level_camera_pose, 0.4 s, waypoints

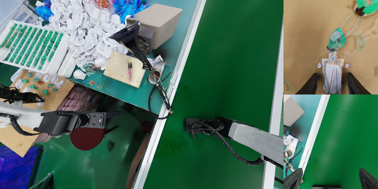R 363 136 184, 0 90 44, 100 3 -5, 94. L -773 565 50, 3 98 -20, -100 2 -7, 50. Camera 442, -2 99 17, 100 2 0
R591534296500590544600503495094 L307641263503598480400502493050

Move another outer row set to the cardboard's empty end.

L307641262503598479400501493051
